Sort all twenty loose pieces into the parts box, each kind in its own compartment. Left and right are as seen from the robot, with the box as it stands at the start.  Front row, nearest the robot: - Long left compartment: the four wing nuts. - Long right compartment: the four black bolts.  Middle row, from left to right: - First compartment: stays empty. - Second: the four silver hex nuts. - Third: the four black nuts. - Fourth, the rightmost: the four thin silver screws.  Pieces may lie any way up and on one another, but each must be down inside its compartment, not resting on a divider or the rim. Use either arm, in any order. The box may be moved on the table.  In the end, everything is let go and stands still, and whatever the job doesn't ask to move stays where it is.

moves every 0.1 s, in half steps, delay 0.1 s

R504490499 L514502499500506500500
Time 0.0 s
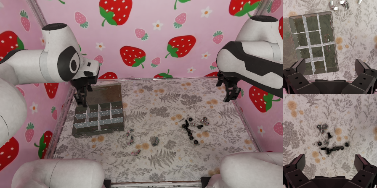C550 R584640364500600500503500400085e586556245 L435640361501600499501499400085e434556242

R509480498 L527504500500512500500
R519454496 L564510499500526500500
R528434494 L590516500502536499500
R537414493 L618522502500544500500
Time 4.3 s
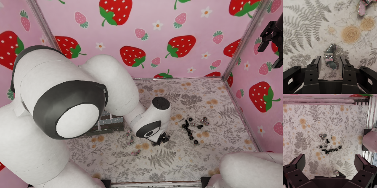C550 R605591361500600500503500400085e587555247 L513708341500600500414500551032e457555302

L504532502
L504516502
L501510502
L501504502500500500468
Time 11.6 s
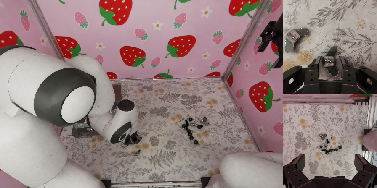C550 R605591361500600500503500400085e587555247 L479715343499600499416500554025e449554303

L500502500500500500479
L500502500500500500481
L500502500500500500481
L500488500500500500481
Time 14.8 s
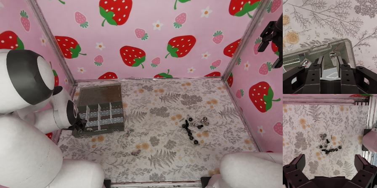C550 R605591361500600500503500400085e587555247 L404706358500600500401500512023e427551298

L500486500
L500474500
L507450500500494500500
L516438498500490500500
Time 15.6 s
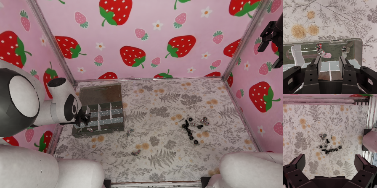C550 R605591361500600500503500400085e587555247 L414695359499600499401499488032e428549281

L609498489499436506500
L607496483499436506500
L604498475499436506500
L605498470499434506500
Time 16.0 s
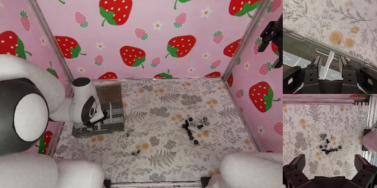C550 R605591361500600500503500400085e587555247 L436695357497600497418496443032e433548280

L603498461499434506500
L602496456500436507500
L598498447500436507500
L597500443502436509500
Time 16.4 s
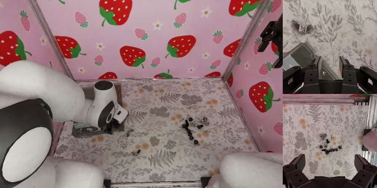C550 R605591361500600500503500400085e587555247 L457695349494600495456493411032e438548275

L597508433503436508500
L596516428503436508500
L585524430502442506500
L574530435502450506500
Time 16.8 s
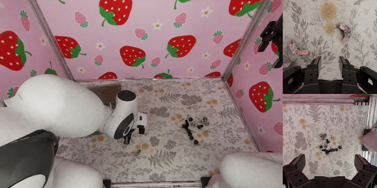C550 R605591361500600500503500400085e587555247 L477697335492599493503493400032e442549272

L548522457501466504500
L531514472502480503500
L511504492501490502500
L503502498
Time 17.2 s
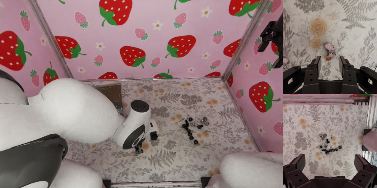C550 R605591361500600500503500400085e587555247 L487701327491599492525494403032e446549275

hold
hold
hold
hold
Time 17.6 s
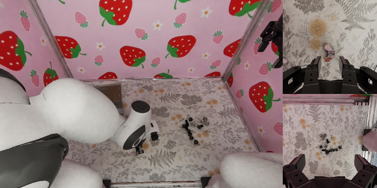C550 R605591361500600500503500400085e587555247 L487701327491599492526494404032e446549276

L496516498
L495530496500504500500
L495550496
L495554496500502500500
L496546498
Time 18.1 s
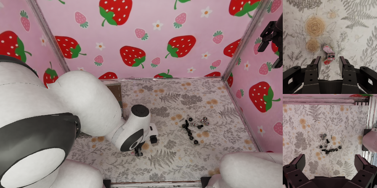C550 R605591361500600500503500400085e587555247 L486708326491599491524494403032e448550286

L497534500
L500516503
L500508500
L503502500502500499468
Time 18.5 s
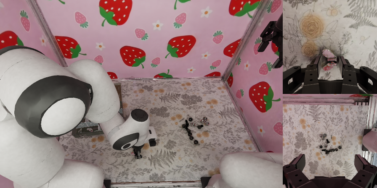C550 R605591361500600500503500400085e587555247 L485714326490599491523494403032e449553300

L502500499500500500468
L500500497500500500470
L500500497500500500480
L502500499500500500481
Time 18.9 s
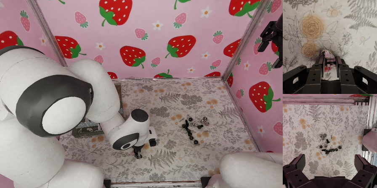C550 R605591361500600500503500400085e587555247 L485715326491599491523494403019e449553299

L500500500500500500481
L500488500500500500481
L500474500
L490442507500504500490
L484420515502508499490
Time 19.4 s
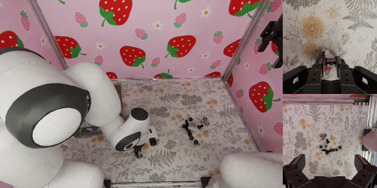C550 R605591361500600500503500400085e587555247 L485711326491599491523493403019e448551292

L460412540500516497490e468492347
L440418560499524496490
L406456582496532495490
L394482589498540494490
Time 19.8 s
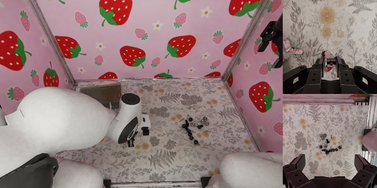C550 R605591361500600500503500400085e587555247 L476695335492599493508494401019e443550267

L386496582500542493490
L389498575500542493490
L387500559501542494490
L385500553501542494490
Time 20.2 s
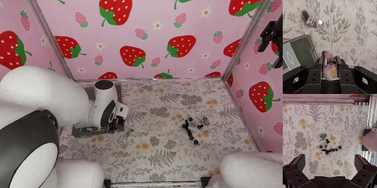C550 R605591361500600500503500400085e587555247 L452694351494600495477494403019e440549273

L381500538502542493490
L378500531504540495490
L378502516502540496490
L378500506502542496490
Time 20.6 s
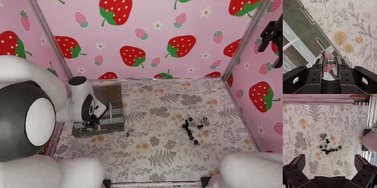C550 R605591361500600500503500400085e587555247 L427694359497600498448497415019e435548279

L396504500502536496490
L412512496503528498490
L451530494502518499490
L472540499502508499490
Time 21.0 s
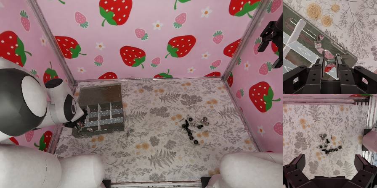C550 R605591361500600500503500400085e587555247 L407696358499600500429499430019e430549283

L491544502
L496542505
L499530506
L498518504
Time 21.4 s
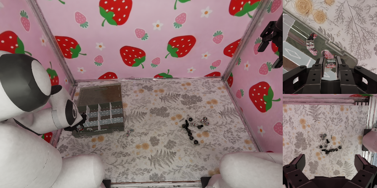C550 R605591361500600500503500400085e587555247 L405704358500600500427500431019e428550294

L498504501500500500514
L498500501500500500505
L498500501500500500505
hold
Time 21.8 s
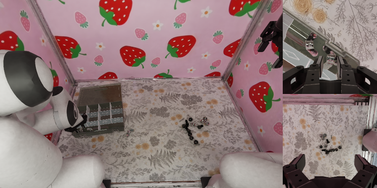C550 R605591361500600500503500400085e587555247 L405706358500600500427500431025e427551297

hold
hold
hold
hold
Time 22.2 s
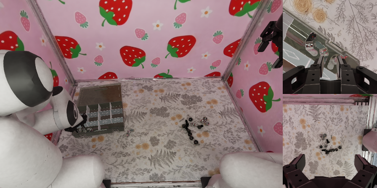C550 R605591361500600500503500400085e587555247 L405706358500600500428500431024e427551296

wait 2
L500486500
L500474500
L510452500501506502500
L522440499500512503500
L554456499500526507505
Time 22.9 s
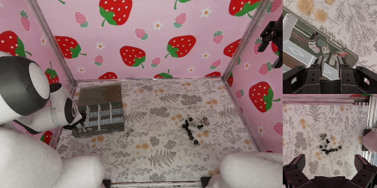C550 R605591361500600500503500400085e587555247 L406699359499600501425500434024e429549290

L578478502502540509505
L608500502502552513500
L616500501502558516500
L620496500499560518500
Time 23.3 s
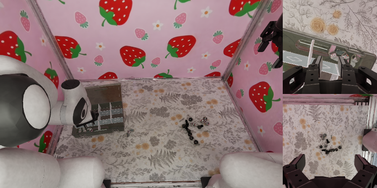C550 R605591361500600500503500400085e587555247 L424695359492600503407494463029e433548281

L618496497499560518500
L615500494497560520500
L615500494494560519500
L616510491490560520500
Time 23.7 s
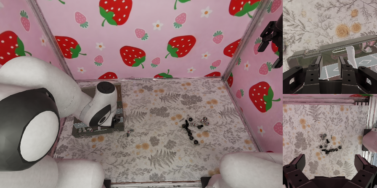C550 R605591361500600500503500400085e587555247 L450695358481598507402480510029e439549281

L617516493490560520500
L602526489490552520500
L590526490492544519500
L559518496494530512500
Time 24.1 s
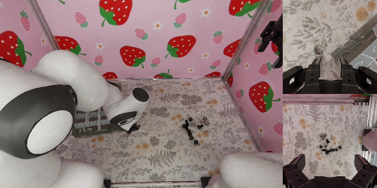C550 R605591361500600500503500400085e587555247 L473699355471595510420470552029e444550290

L536512498498516507500
L507504500498506504500
hold
hold
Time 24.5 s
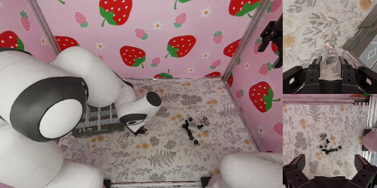C550 R605591361500600500503500400085e587555247 L480701355468594511428468561029e447552297

hold
hold
L494514502500502500500
L489528506500506500500
L486546508
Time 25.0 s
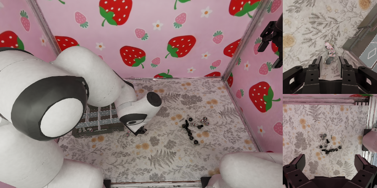C550 R605591361500600500503500400085e587555247 L480702355467594512429468562029e447552299

L484554509499502498500
L487542510
L490532510
L495514506
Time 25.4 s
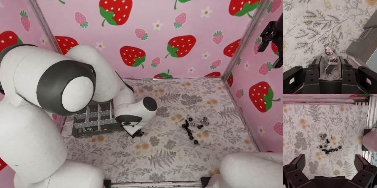C550 R605591361500600500503500400085e587555247 L476712356468594511430469564029e447556309

L498510504
L501504502500500500472
L500502503500500500472
L501502502500500500474
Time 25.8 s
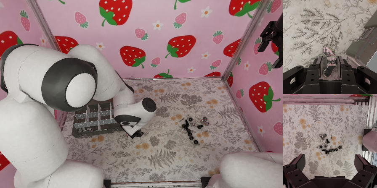C550 R605591361500600500503500400085e587555247 L476713357468594511430468564023e447557312

L500502500500500500480
L500502500500500500480
L500502500500500500480
L500488500
L500476500
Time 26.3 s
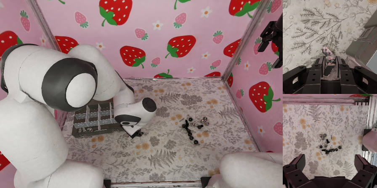C550 R605591361500600500503500400085e587555247 L476713357468594511430468564020e447556310

L500442500
L499418498
L488412497502496499490
L479422496502492496490
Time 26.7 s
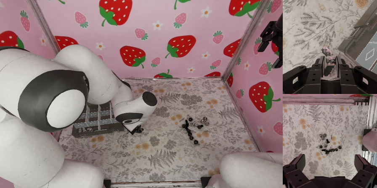C550 R605591361500600500503500400085e587555247 L476701357468594512429468563020e446552298

L449456498504476489490
L424478502508460484490
L391498504509446478490
L379500505509438476490
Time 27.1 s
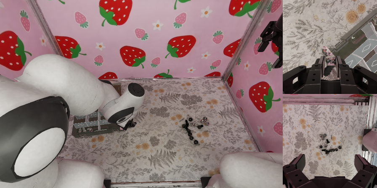C550 R605591361500600500503500400085e587555247 L464693357474596509414473543020e442549281

L372498505508434477490
L374498504506434478490
L376498505503434478490
L378498506503436478490
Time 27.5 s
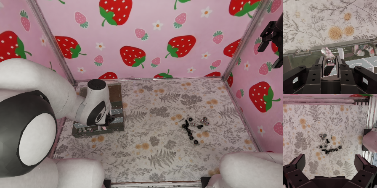C550 R605591361500600500503500400085e587555247 L437693358487599503401488493020e437548277

L399504505500446483490
L418512506498456487490
L455526506498474491490
L474536505499488496490
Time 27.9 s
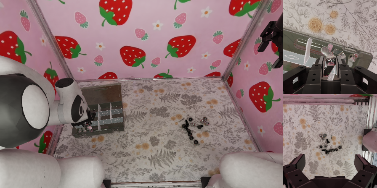C550 R605591361500600500503500400085e587555247 L417695359498600500410499456020e432548282

L496542501
L500542503
L501528504
L500516503
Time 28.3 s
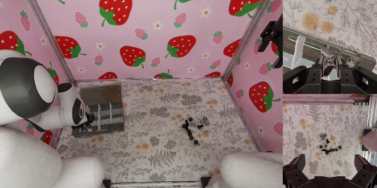C550 R605591361500600500503500400085e587555247 L415703359499600499412499453020e430550292

L500502503502500499514
L500498503502500499505
L500498500502500499505
hold
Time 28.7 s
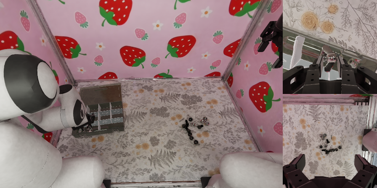C550 R605591361500600500503500400085e587555247 L415705359500600500412500453026e430550295

hold
hold
hold
hold
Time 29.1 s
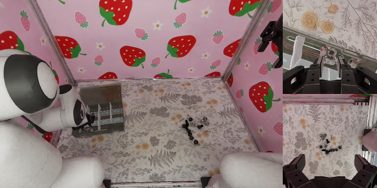C550 R605591361500600500503500400085e587555247 L415705359500600500412500453025e430550295

hold
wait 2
L500488500
L500476500
L514458502498504501500
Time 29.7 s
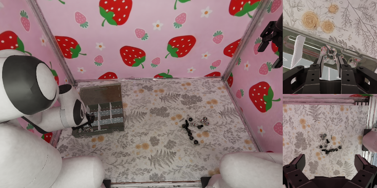C550 R605591361500600500503500400085e587555247 L415703360500600501412501453025e430550293

L527448503498508501500
L565464507498518501492
L590484508500524500492
L618504512500532500494
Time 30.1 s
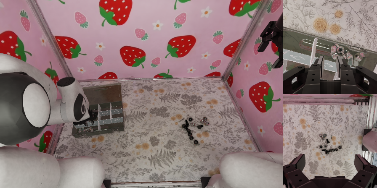C550 R605591361500600500503500400085e587555247 L424695361500600501407500463020e433548282

L628504517500536500500
L632502519498536501500
L630502521498536501500
L629502519498536501500
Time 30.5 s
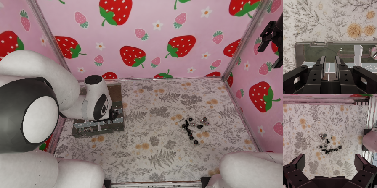C550 R605591361500600500503500400085e587555247 L451695363500600501401500490017e437549285

L630502518499536498500
L630504518499536498500
L629502519498536501500
L629504519498536501500
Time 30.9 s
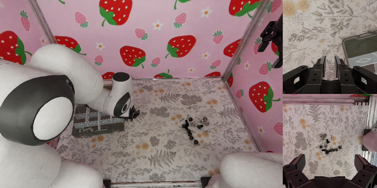C550 R605591361500600500503500400085e587555247 L479695367501600501402500519017e443550293

L630502521498536501500
L630504521498536501500
L630502521498536501500
L630504521498536501500
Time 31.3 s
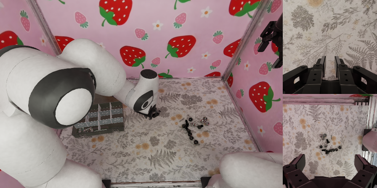C550 R605591361500600500503500400085e587555247 L507695370500600501411500545017e450555304

L629504519498538501500
L628514522501538502500
L631520522501536502500
L617528520498532501500
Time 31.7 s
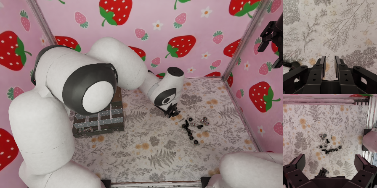C550 R605591361500600500503500400085e587555247 L535696373501600501428500569017e460563316

L604530520498528501500
L566520518498518501500
L542514509501510502500
L515502504
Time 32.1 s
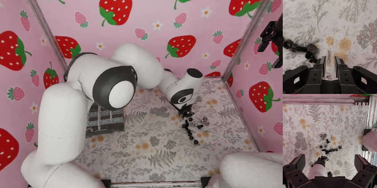C550 R605591361500600500503500400085e587555247 L553702376500600500441500581017e469573325

L504500502
hold
L498502504
hold
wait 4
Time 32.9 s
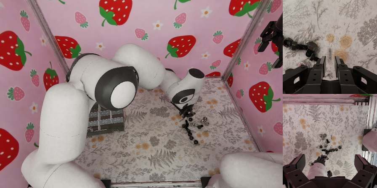C550 R605591361500600500503500400085e587555247 L554702376500600501442499582017e470574326

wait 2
L500516500497504500500
L502532499497506500500
L502550499
L503554500502504499500
L501544502
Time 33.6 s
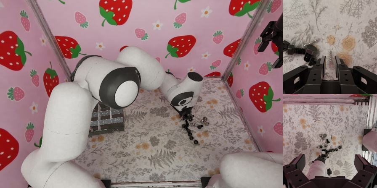C550 R605591361500600500503500400085e587555247 L554709376500600499445501583017e471578329

L502532503
L501516504
L500508503
L500504500500500500484
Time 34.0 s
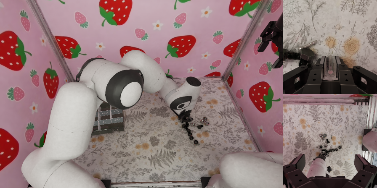C550 R605591361500600500503500400085e587555247 L554715376500600500445500584017e473581331

L500502500500500500484
L501502502500500500486
L500502503500500500495
hold
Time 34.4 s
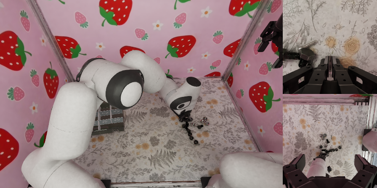C550 R605591361500600500503500400085e587555247 L555715376500600500445500584005e473581331

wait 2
L500488500
L500476500
L490442500501496502496
L479416498500494500496
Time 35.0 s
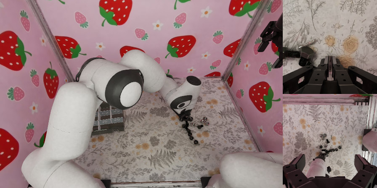C550 R605591361500600500503500400085e587555247 L555713377500600500445500583005e472579329

L444412499500484500496
L416424500500474500496
L381458501500464500496
L370478499500460497496
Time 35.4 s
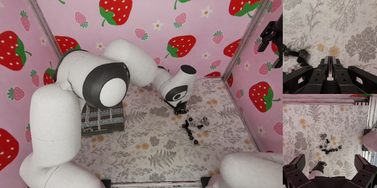C550 R605591361500600500503500400085e587555247 L542697378499600500433499574005e463568322

L360494499500458497496
L361498504502456499496
L365496503501456502496
L367496502502458499496
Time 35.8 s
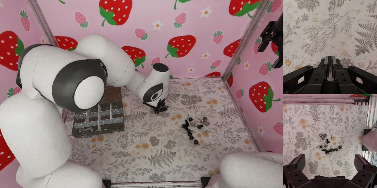C550 R605591361500600500503500400085e587555247 L512695379499600500412500548005e452558313

L364498501502458499496
L361498504502458499496
L365500503500458500496
L368502503500456500496
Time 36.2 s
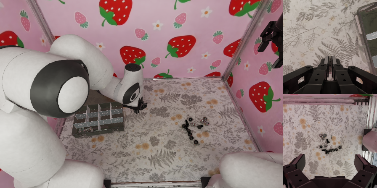C550 R605591361500600500503500400085e587555247 L483695380500600500401500517005e444554305

L378504504501462502496
L394506504503468500496
L434504502502478499496
L459502498500486500496
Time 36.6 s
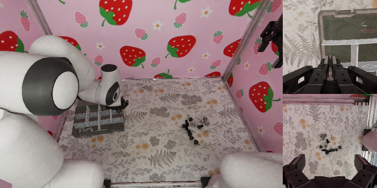C550 R605591361500600500503500400085e587555247 L458697381500600500401500490005e439552302

L489498498
L496496498
hold
hold
